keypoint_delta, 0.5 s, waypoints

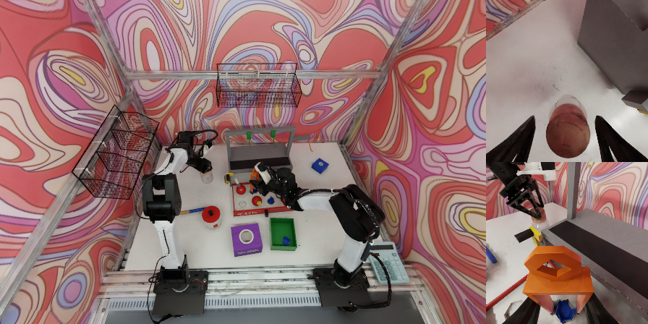R 52 761 537, -71 34 61, 65 -1 76, 46. L -199 778 632, 28 87 41, 81 1 -58, 72. Camera 891, 0 77 64, 100 1 0

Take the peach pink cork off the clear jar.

R502506500503502502496502496 L500506497504501494496503499
